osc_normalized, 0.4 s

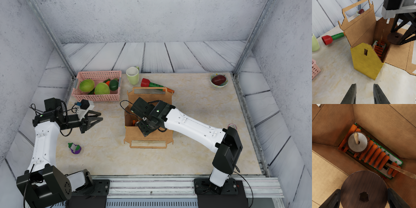R 240 6 195, 33 17 -93, 57 -82 5, 65. L 259 232 247, 41 -80 -43, -88 -47 3, 26. Camera -140 -36 950, 55 1 -83, 0 -100 -2

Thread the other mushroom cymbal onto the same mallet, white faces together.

[0.053, 0.062, -0.022, 0.004, 0.007, 0.027, 0.47, 0.000, 0.000, 0.000, 0.000, 0.000, 0.000, 0.44]
